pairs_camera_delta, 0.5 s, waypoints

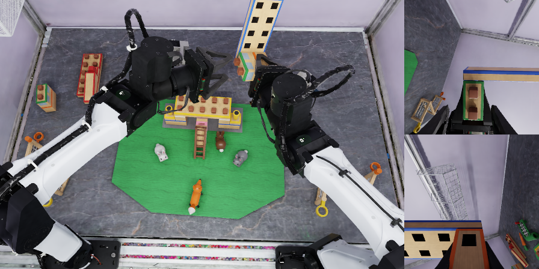R 130 -163 701, -18 -79 58, -15 61 78, 31. L 49 -148 678, 84 -32 43, 16 -62 -77, 50. Camera 863, -2 -38 -93

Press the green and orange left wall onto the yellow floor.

R: position x=+0 y=+1 z=+1 rotation rx=-0.2 ry=+0.3 rz=-0.2 grip=-31 | L: position x=+46 y=-16 z=+17 rotation rx=+0.4 ry=+0.7 rz=+0.8 grip=+1
